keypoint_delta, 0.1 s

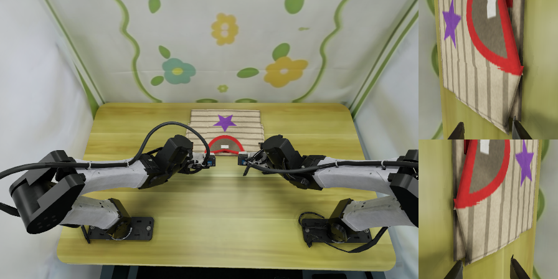R 159 781 413, -27 66 69, 2 -72 70, 40. L -81 780 418, 32 66 68, -2 72 -70, 39. Camera 837, -2 86 51, 100 2 0

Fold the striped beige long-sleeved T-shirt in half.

R512491491488508480487514487 L487493490509510478510511491
